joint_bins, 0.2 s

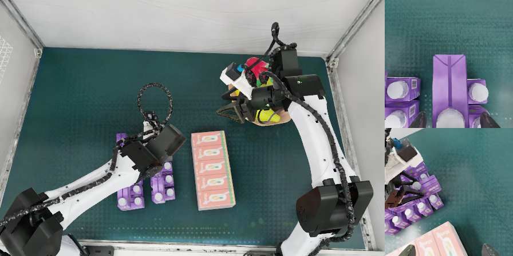R joints 8 110 105 -64 -53 -46, 399 -105 241, 11 82 -56, 93 -29 -24, 56. L joints -43 98 68 -38 -27 -46, 329 92 99, 55 11 -83, 15 -99 -3, 49. Camera 40 -20 907, 39 0 -92, 3 -100 2

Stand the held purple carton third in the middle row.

128 128 128 128 128 128 159 134 116 138 106 135 139 137
